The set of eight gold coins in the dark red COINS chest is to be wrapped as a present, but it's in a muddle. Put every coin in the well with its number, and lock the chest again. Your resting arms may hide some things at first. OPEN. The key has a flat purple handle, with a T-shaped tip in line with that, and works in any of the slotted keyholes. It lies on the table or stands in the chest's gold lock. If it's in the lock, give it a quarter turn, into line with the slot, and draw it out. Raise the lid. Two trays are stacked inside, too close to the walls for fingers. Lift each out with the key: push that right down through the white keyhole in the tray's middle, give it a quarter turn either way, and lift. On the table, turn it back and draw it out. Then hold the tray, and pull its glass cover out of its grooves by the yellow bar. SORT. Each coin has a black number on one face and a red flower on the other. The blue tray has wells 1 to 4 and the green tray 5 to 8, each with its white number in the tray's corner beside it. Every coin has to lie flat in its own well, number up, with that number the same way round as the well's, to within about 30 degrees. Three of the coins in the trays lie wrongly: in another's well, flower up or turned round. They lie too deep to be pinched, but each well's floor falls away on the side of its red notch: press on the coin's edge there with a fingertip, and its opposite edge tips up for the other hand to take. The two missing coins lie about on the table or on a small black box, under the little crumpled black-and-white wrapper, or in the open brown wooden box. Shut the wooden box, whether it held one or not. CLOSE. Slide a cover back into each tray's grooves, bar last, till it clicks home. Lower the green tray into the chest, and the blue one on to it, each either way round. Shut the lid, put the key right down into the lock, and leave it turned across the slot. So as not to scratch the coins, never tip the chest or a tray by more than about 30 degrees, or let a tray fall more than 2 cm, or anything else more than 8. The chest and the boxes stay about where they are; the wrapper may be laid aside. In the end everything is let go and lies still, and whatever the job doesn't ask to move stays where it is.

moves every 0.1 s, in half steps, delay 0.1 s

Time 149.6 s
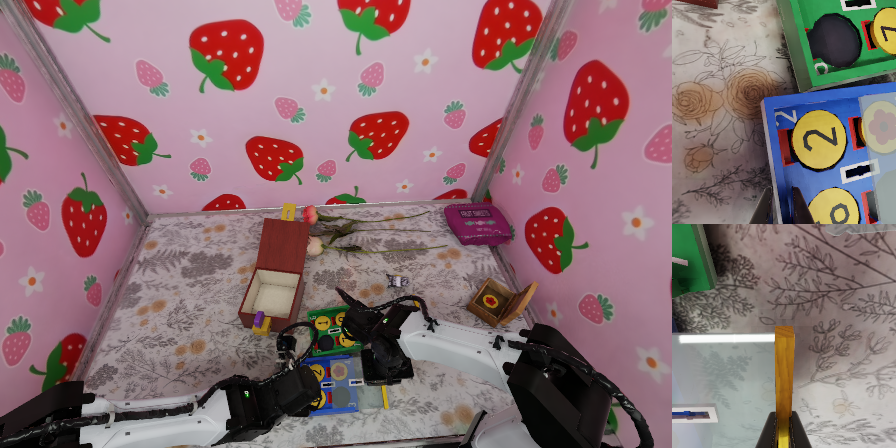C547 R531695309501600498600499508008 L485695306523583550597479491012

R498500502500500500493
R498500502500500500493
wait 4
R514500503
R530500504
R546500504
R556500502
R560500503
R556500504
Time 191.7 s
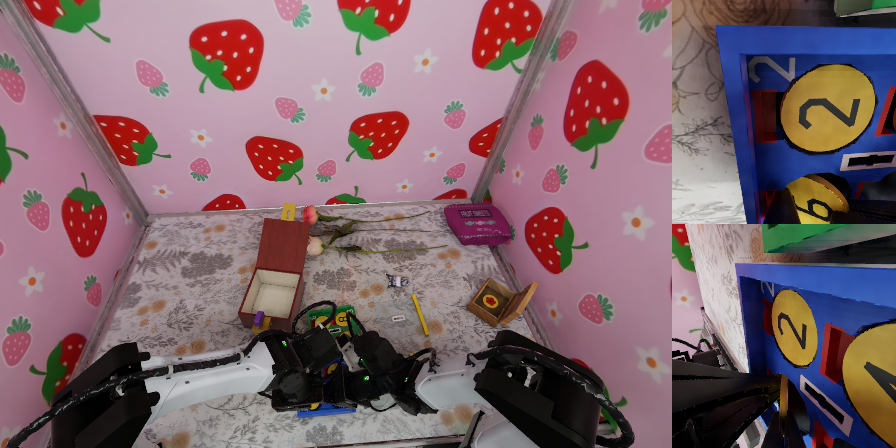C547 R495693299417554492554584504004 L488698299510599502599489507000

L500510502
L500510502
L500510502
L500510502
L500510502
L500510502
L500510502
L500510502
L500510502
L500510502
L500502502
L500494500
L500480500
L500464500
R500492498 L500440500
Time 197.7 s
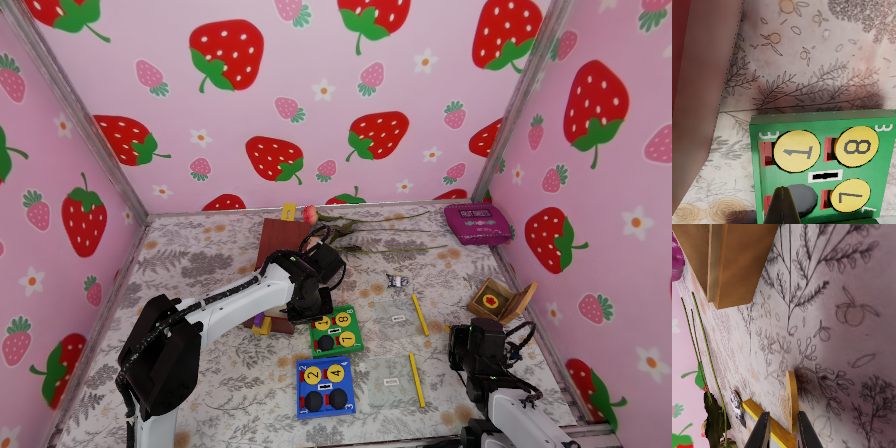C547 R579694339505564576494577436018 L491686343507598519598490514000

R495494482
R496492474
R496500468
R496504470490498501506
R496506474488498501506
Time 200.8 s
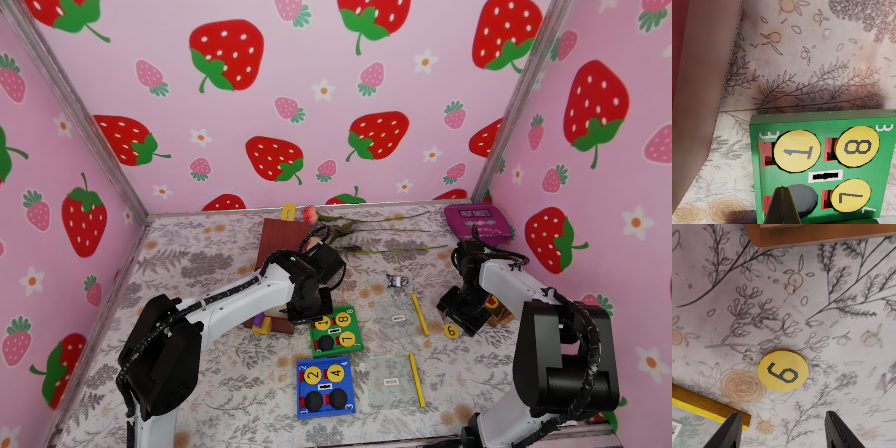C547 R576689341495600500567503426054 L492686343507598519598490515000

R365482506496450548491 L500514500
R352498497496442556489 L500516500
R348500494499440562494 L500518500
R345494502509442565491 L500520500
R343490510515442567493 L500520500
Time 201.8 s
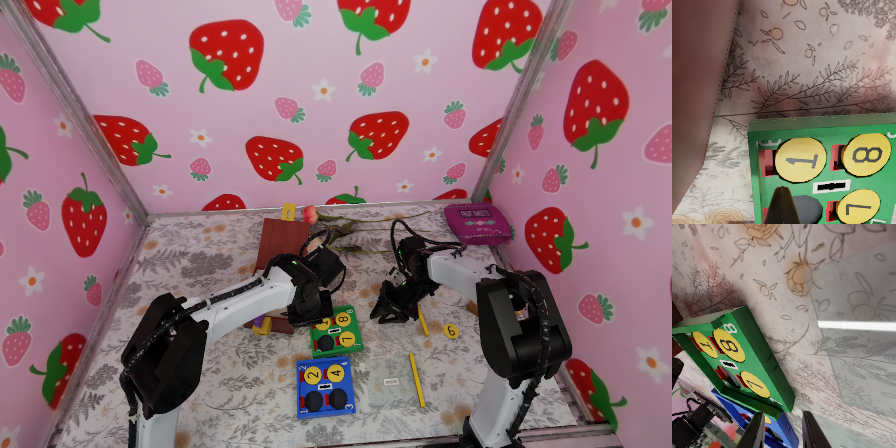C547 R521688344434574485575564485021 L491690343507598519598490515000

R344490516542456579493 L500520500
R391490512531470561500 L500516500
R435486505523482542500 L500512500
R470480504516490527500 L500510500
R482482501511494519500 L500508500
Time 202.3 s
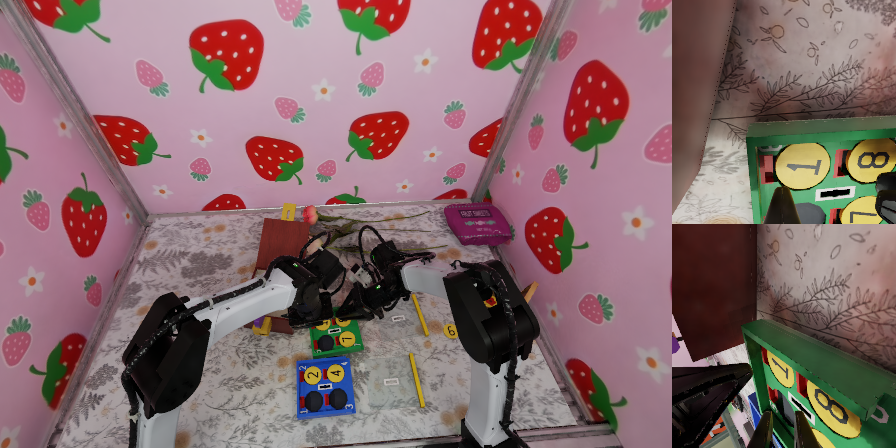C547 R506689346420557484557582504016 L492692343507598519598490515000

R488488495507494513500 L500508498
R490490493505494510500 L500506498
R493492491503496508500 L500504500
R494494494502496506500
R496494496
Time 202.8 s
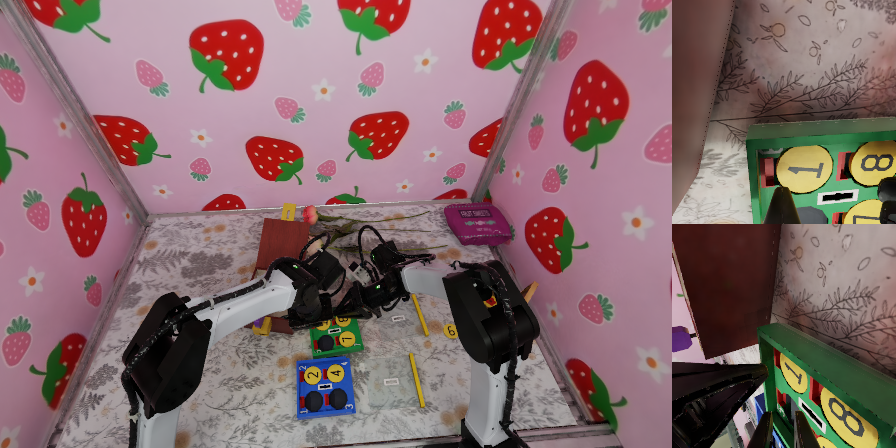C547 R505688345417554484554584506016 L491693343507598519598490515000

R496494500
R498496500
R498496500
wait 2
R500496502
R500496502
R500496502
R500496504
R500498504
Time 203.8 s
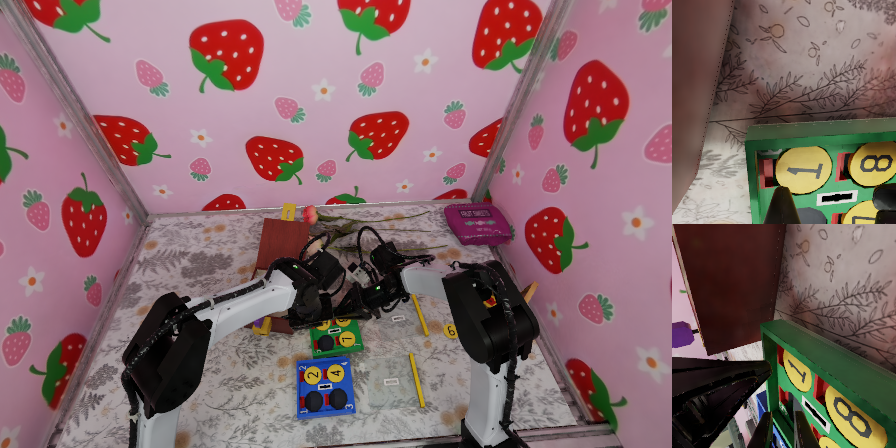C547 R504688345417553483553585507016 L492693343508598519598490515000

hold
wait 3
R496506500 L498502502
R490514501 L496504506
R486520501 L496514506
R486524503500498500500 L496524506
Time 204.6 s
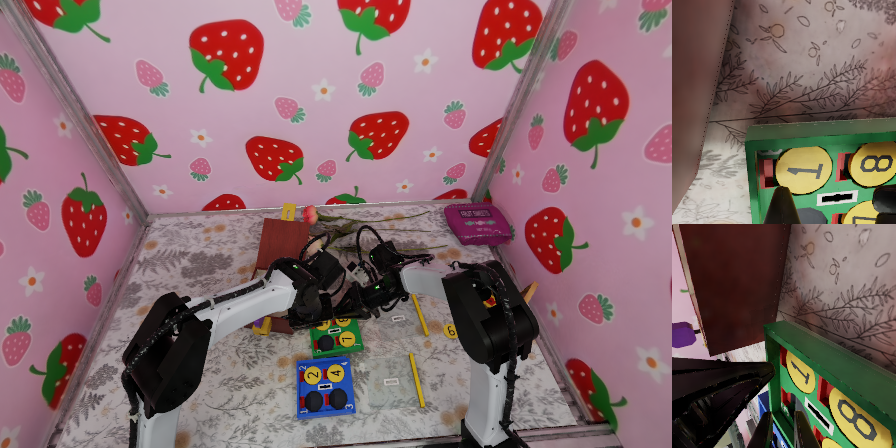C547 R503687345417553483552585509016 L491693343507598519598490515000

R490526503 L498522506
R496528504 L500520506
R498522504 L501514508
R498518504 L501512508
R498518504 L499516508
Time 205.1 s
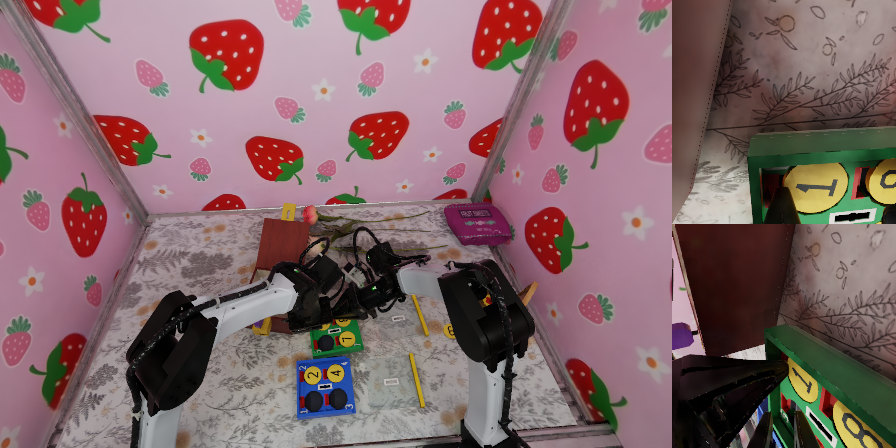C547 R502688345417553482552585510016 L491697343507598519598490515000

R498518504 L498520504
R500516502 L498520504
R500510502 L498516500
L498514498
L498514500
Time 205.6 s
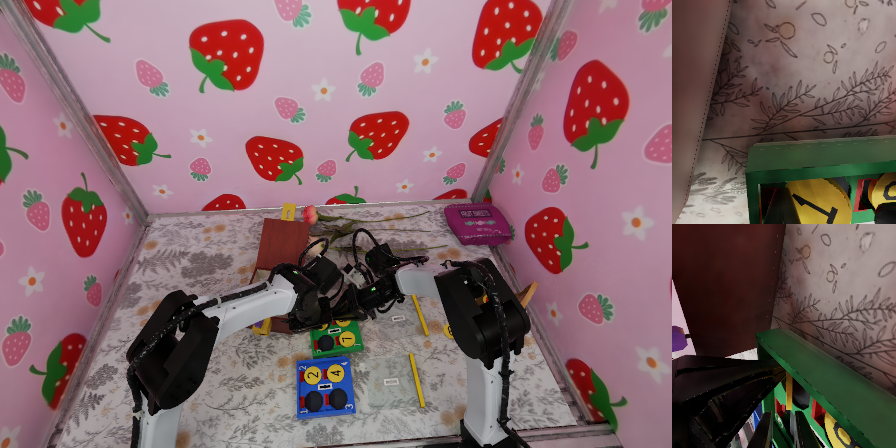C547 R502690346417553482552585509016 L491698344508598520598489515000

L498514498
L498514498
L498514500
L500514500
L498514500
L498514500
L498514500
L498514500
L498514498
L498514500
R494504500 L498514500
R490508497 L498514498
R486510497 L500514500
R484512499 L498514500
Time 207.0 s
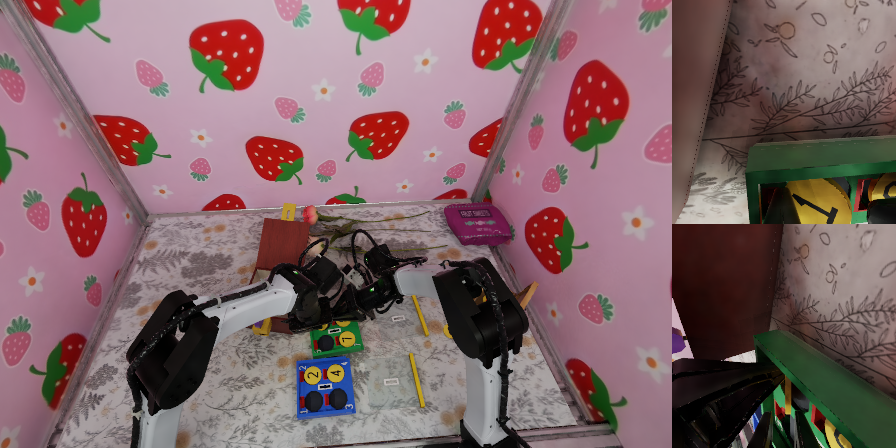C547 R501691345417553481552585508016 L491698344508598520598489515000

R486512499 L498514498
R486514499 L498514498
R492510499 L498514500
R496508500 L498514500
R500506498 L498514498
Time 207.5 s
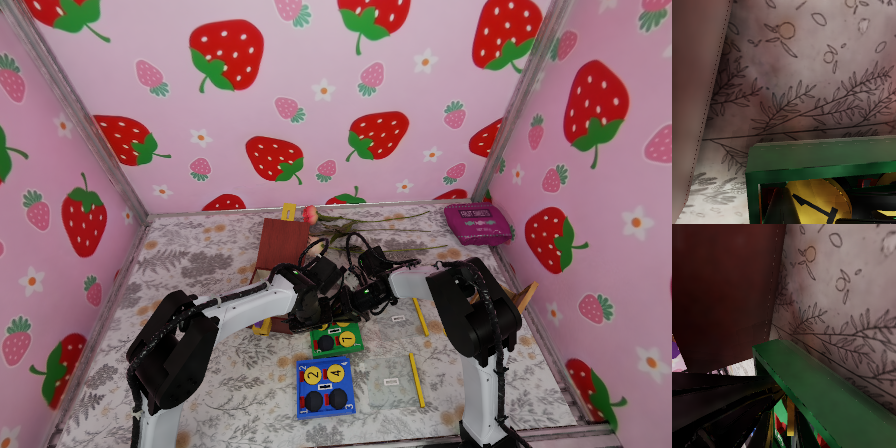C547 R498693345417553482552585509016 L491698344508598520598489515000

R502506498 L498514498
R502506496 L498514498
R502506496 L498514500
R502506494 L498514500
R502506494 L498514500
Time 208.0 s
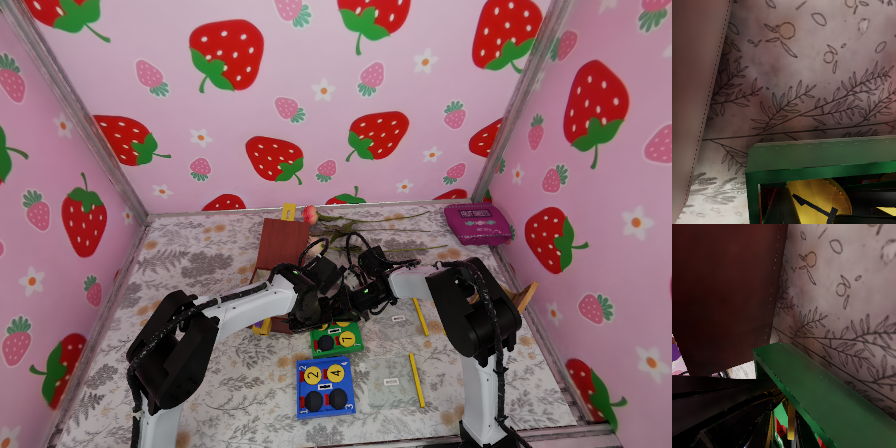C547 R498693345417553482552585509016 L491698344508598520598489515000

R502504496 L500514498
L498514498
L498514500
L498514500
L500514498
L498514498
R500500500500502500485 L498514498
R500500500500502498485 L498514498
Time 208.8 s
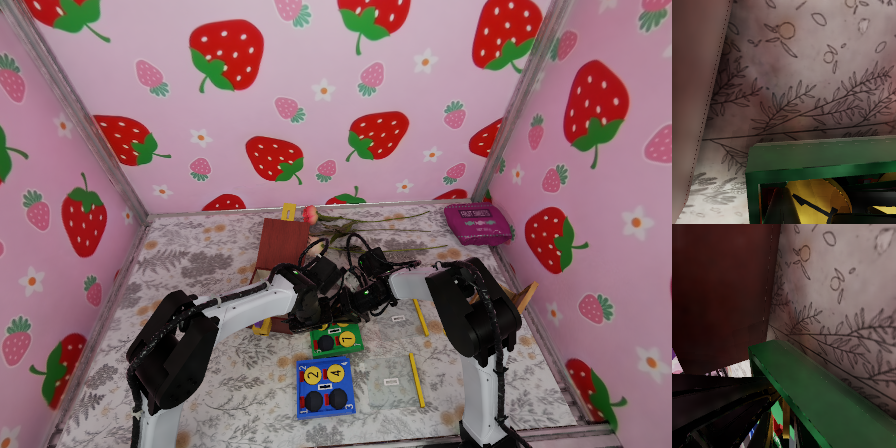C547 R498693345417553482552585508005 L491698344508598520598489515000

L498514500
L500514500
L500514498
L500514500
L500514500
L500514500
L498514498
L498514500
L498514498
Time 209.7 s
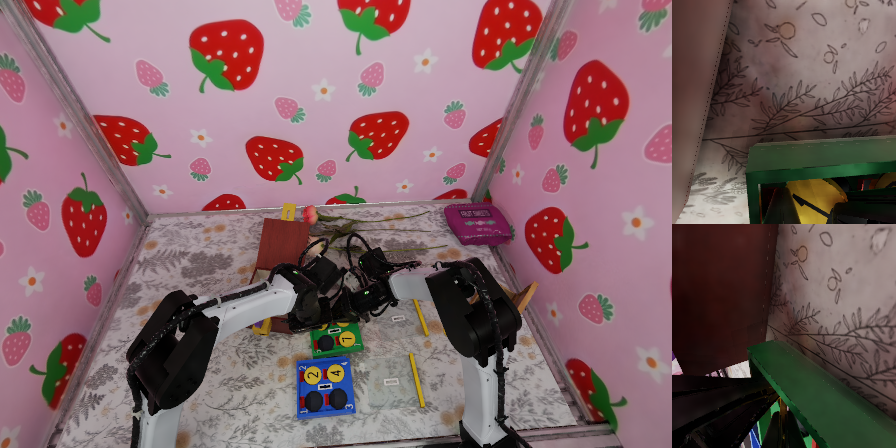C547 R498694345417553483553585508004 L491698344508598520598489515000

L500514500
L500514498
L500514498
L500514498
L500514498
L500512500
L500514500
L500514500
L500506500
L500498500
L500482500
L500466500
R502492500 L500442500
